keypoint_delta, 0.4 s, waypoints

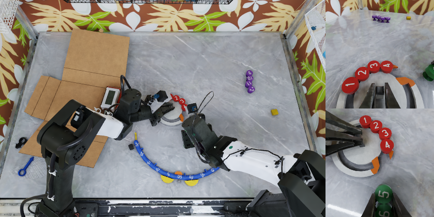R 104 818 290, -18 77 61, 96 1 26, 24. L 33 817 376, 87 34 35, 37 0 -93, 11. Camera 854, 0 91 41, 100 0 0

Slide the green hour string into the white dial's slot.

R495503517527510495479509483 L500500501496500509504500489
